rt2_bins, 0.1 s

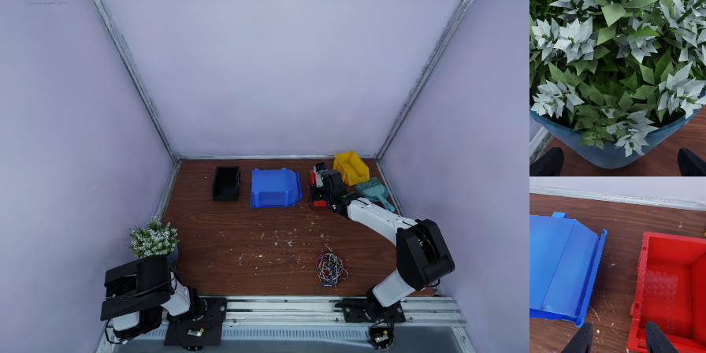R 428 -144 148, 76 18 -63, 19 -98 -4, 45. L 120 447 70, 94 20 -26, 22 -97 5, 89. Camera -124 56 881, 64 2 -77, 1 -100 -1

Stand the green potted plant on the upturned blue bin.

0 125 136 129 129 127 136 130 129 128 127 129 127 128 6
